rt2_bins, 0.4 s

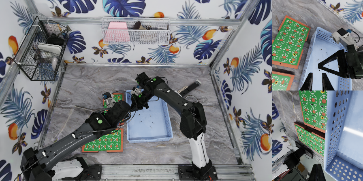R 306 52 147, -28 60 -75, 0 -78 -63, 2. L 273 103 225, 72 -15 -68, 25 -86 45, 17. Camera -110 43 981, 55 -2 -84, 0 -100 2

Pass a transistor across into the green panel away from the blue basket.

0 132 135 136 149 123 138 255 129 119 128 125 130 131 212
